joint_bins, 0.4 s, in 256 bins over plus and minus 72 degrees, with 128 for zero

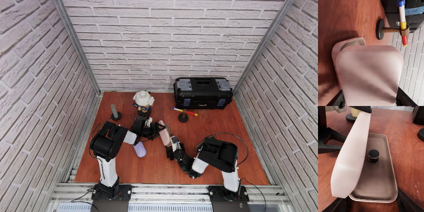R joints 60 116 26 60 33 18, 270 -18 12, 83 36 -43, 39 -92 -1, 69. L joints -21 109 41 33 40 -65, 349 47 58, 34 -83 -44, 16 -40 90, 70. Camera -116 73 900, 62 -1 -78, 1 -100 2

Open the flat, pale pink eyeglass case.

128 128 128 128 128 128 123 130 135 124 149 133 122 151
